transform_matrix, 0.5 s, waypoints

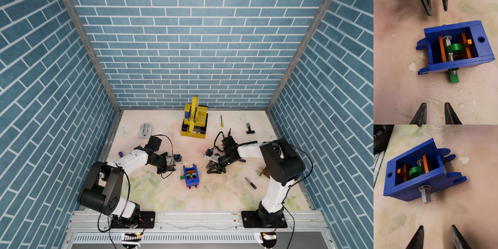R 241 -68 36, -19 77 -61, 94 -4 -33, 35. L 238 125 69, 5 -64 -77, -100 -3 -4, 24. Camera -130 62 874, 64 -1 -77, 0 -100 1
right matrix: 0.279 0.942 -0.186 0.241 0.639 -0.038 0.768 -0.068 0.716 -0.334 -0.613 0.036; gripper: 0.035
left matrix: -0.002 -0.999 0.053 0.238 -0.767 -0.032 -0.641 0.125 0.642 -0.042 -0.766 0.069; gripper: 0.024

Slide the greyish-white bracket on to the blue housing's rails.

right matrix: 0.230 0.957 -0.176 0.283 0.557 0.019 0.830 -0.056 0.798 -0.289 -0.529 0.075; gripper: 0.036
left matrix: 0.249 -0.924 0.290 0.318 -0.768 -0.371 -0.522 0.175 0.590 -0.093 -0.802 0.094; gripper: 0.063
